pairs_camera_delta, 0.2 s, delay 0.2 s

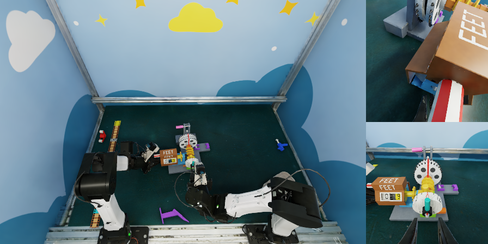R 55 219 826, -17 -57 80, 99 -10 13, 29. L -129 204 955, 76 9 64, 51 53 -68, 3. Camera 906, 2 -63 -78

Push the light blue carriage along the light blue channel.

R: position x=+0 y=+0 z=+0 rotation rx=+0.0 ry=+0.0 rz=-0.1 grip=+1 | L: position x=+13 y=-6 z=+2 rotation rx=+0.5 ry=-0.2 rz=-0.2 grip=-1
